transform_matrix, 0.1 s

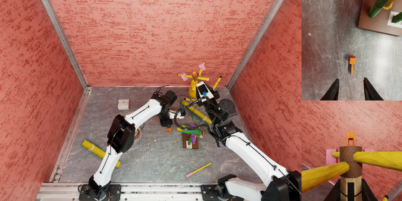R 395 -182 378, 96 25 16, 13 -83 54, 28. L 349 -51 95, 3 -30 -96, -99 -12 1, 39. Camera -116 61 883, 63 -1 -77, 0 -100 1
right matrix: -0.262 0.130 0.956 0.395 0.492 -0.835 0.248 -0.182 0.830 0.535 0.155 0.378; gripper: 0.028
left matrix: 0.115 -0.993 0.028 0.349 -0.948 -0.118 -0.295 -0.051 0.296 0.008 -0.955 0.095; gripper: 0.039

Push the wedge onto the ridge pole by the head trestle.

right matrix: -0.262 0.129 0.957 0.395 0.492 -0.835 0.247 -0.182 0.830 0.535 0.155 0.378; gripper: 0.000
left matrix: 0.064 -0.998 0.020 0.347 -0.964 -0.067 -0.256 -0.057 0.257 -0.003 -0.966 0.071
